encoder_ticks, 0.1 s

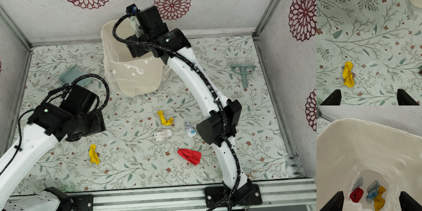R joints 30 132 145 -55 -2 0, 516 9 270, 65 40 -65, 53 -85 0, 69. L joints -30 76 68 -68 -4 -45, 237 179 168, 27 -6 -96, 23 -97 12, 71. Camera -38 -37 888, 43 -2 -90, -6 -100 -1
2390,3549,3693,1422,2027,2049,69,1704,2918,2825,1278,2001,1542,71

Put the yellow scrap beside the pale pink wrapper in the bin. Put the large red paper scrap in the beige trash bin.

2396,3506,3673,1433,2032,2051,72,1712,2879,2685,1282,2024,1403,72
